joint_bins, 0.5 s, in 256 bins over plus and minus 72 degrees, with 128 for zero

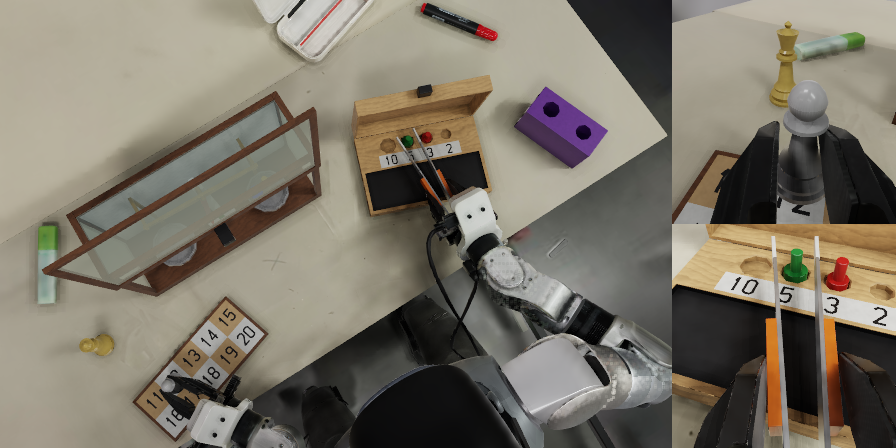R joints 20 -41 10 -33 41 11 -26, 248 -217 38, 91 -7 -40, -7 -100 2, 29. L joints 26 19 -11 -30 -14 -6 41, 220 244 65, 86 50 -12, 51 -86 1, 16. Camera 151 26 952, 15 -10 -98, -54 -84 0

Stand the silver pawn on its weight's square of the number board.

128 128 128 128 128 128 128 85 128 128 128 128 128 129 128 28
